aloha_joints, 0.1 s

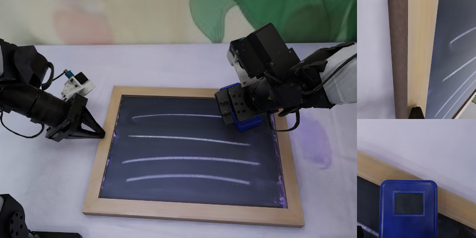R joints 40 93 49 -14 12 14, 311 -93 47, 52 18 -83, 37 -93 3, 94. L joints 5 96 45 -45 44 8, 235 214 28, -2 -69 -72, -1 -72 70, 0. Camera -72 14 534, 57 5 -82, 4 -100 -3
[0.091, 1.670, 0.779, -0.793, 0.762, 0.146, 0.00, 0.697, 1.622, 0.852, -0.248, 0.201, 0.246, 1.00]

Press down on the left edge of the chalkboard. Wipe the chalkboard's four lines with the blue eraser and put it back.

[0.082, 1.686, 0.767, -0.778, 0.719, 0.150, 0.00, 0.692, 1.635, 0.835, -0.205, 0.194, 0.234, 1.00]
